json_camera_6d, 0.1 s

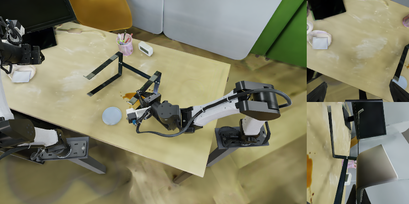R -56 -35 860, -67 -61 42, 6 -62 -79, 4. L -461 -162 801, 1 -6 100, 100 -6 -1, 92. Camera 955, -2 -42 -91
{"right": {"position": [-0.056, -0.035, 0.860], "rotation": [-0.739, 0.501, -0.450, 0.061, -0.616, -0.786], "gripper": 0.004}, "left": {"position": [-0.461, -0.162, 0.801], "rotation": [-0.060, -0.996, -0.064, 0.998, -0.060, -0.010], "gripper": 0.092}}

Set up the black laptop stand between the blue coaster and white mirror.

{"right": {"position": [-0.073, -0.035, 0.836], "rotation": [-0.708, 0.506, -0.493, 0.118, -0.603, -0.789], "gripper": 0.000}, "left": {"position": [-0.461, -0.163, 0.801], "rotation": [-0.060, -0.996, -0.065, 0.998, -0.060, -0.010], "gripper": 0.092}}
